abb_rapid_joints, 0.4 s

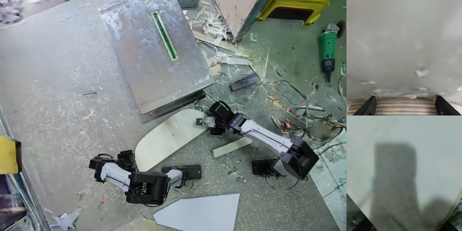R joints 46 107 64 -32 -11 -38, 243 67 17, 4 33 -94, 100 -9 1, 78. L joints 76 108 65 -66 6 -21, 79 462 15, 3 -33 -94, 99 12 -2, 72. Camera 192 263 1072, 10 -1 -100, -7 -100 0
T_ROB_R: MoveAbsJ [45.6,106.7,64.0,-31.7,-11.5,-37.9], vmax, fine, tool0;
T_ROB_R: g_MoveTo 77.7;
T_ROB_L: MoveAbsJ [75.8,107.8,65.0,-65.9,6.4,-20.8], vmax, fine, tool0;
T_ROB_L: g_MoveTo 72.0;

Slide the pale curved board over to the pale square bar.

T_ROB_R: MoveAbsJ [39.0,97.9,54.4,-31.6,-14.3,-42.4], vmax, fine, tool0;
T_ROB_R: g_MoveTo 76.2;
T_ROB_L: MoveAbsJ [67.3,100.1,54.5,-66.9,11.6,-26.3], vmax, fine, tool0;
T_ROB_L: g_MoveTo 72.2;
